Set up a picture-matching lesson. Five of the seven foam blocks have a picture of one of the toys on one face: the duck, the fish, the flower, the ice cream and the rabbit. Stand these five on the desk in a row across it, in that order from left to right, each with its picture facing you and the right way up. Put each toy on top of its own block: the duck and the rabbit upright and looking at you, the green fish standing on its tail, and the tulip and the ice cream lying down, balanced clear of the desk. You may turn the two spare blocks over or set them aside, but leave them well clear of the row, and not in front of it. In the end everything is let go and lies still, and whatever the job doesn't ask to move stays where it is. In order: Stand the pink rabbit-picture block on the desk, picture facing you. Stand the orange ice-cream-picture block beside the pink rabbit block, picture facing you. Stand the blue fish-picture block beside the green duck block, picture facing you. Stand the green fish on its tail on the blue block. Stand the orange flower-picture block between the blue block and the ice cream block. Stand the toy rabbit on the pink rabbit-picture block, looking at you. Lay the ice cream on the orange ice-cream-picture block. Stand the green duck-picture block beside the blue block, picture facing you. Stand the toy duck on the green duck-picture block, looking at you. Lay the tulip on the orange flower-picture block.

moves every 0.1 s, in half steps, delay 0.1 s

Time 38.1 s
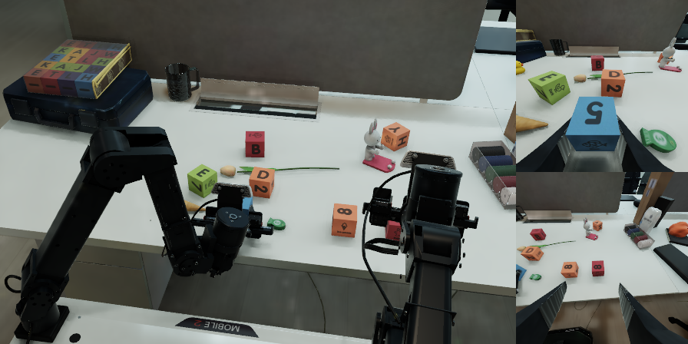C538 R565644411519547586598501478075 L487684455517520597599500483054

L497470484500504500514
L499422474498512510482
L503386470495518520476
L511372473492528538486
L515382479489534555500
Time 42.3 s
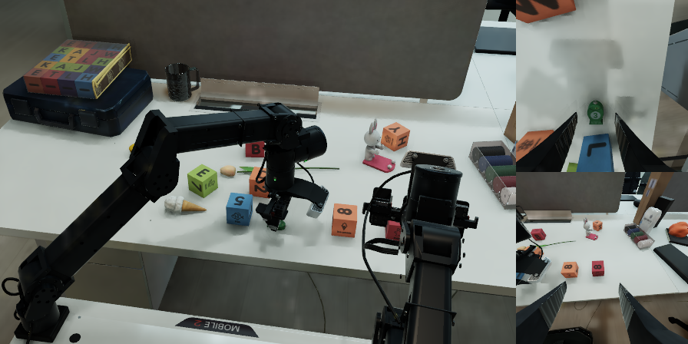C538 R565644411519547586598501478075 L510689447499600500465499407051

L502524502
L502518500
L500514500
L500512498500500502460
L500512498500500502460
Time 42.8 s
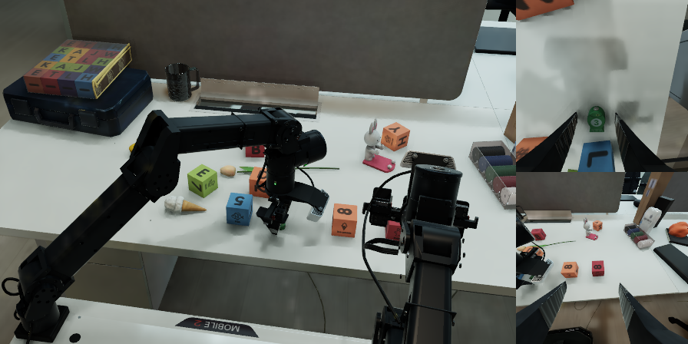C538 R565644411519547586598501478075 L510691448499600500464500407044

L500510498500500502471
L500510498500500502487
L500508498500500502487
L500508498500500502487
L500492498
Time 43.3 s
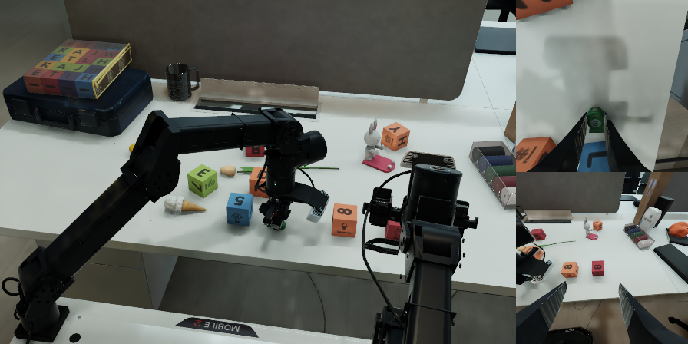C538 R565644411519547586598501478075 L510691448499600500464500407022

L500476498
L498458498
L496444498
L494462498
L492484496
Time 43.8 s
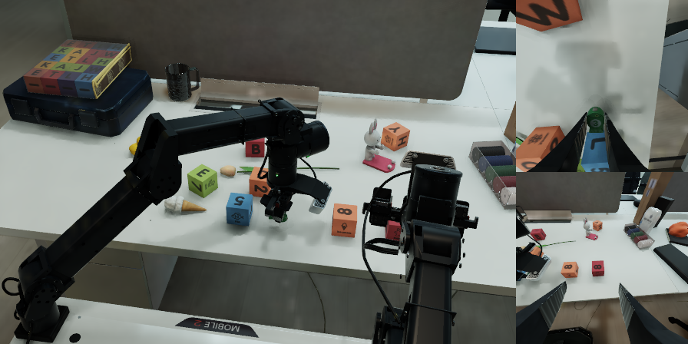C538 R565644411519547586598501478075 L511685448499600501464500407022

L494494498
L498494500
L498494500
L498492500
L498494500
